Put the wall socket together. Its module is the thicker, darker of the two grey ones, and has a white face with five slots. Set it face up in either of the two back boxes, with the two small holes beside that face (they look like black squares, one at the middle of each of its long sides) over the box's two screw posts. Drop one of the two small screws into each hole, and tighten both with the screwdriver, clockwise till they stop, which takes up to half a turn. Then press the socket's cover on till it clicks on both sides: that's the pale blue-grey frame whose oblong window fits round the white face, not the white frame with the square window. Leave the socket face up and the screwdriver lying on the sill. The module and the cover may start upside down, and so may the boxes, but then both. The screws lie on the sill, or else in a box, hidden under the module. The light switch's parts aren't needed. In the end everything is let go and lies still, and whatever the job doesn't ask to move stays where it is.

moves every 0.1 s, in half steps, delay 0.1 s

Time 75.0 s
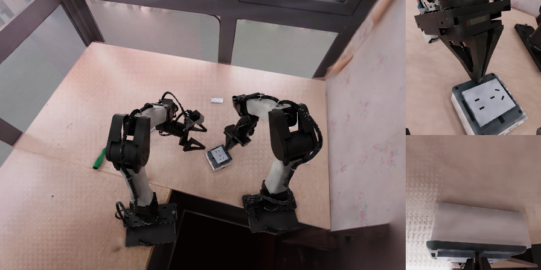C561 R521703344457583464566502424005 L499690351591538482492472404094

R498492493
R499496494
R498500496500498500495
R498500493
R496500492
R496500489
R495500486498496499495
R496500489
R497500490
R497500490
R499500489
R499502489
R497500490
R500500490
R501500493
R501500493
R502500494
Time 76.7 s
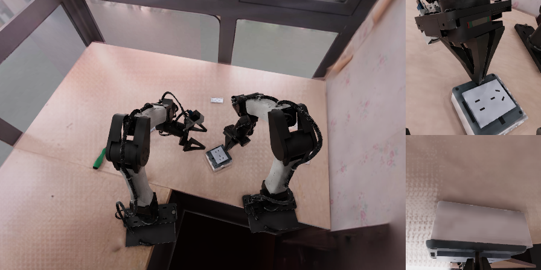C561 R520703344457583464566501425005 L499690351591538482492472404094

R502500494
R502500494
R502500494
R501500496
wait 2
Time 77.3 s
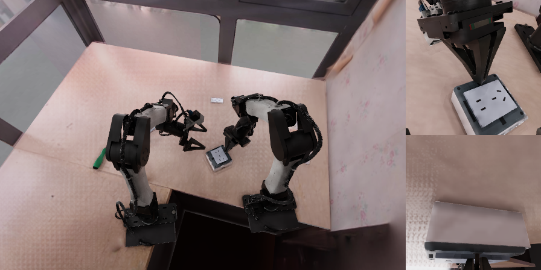C561 R520703343457582463566501425005 L499690351591538482492472404094

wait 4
R500500497
hold
R498500496
R497500498
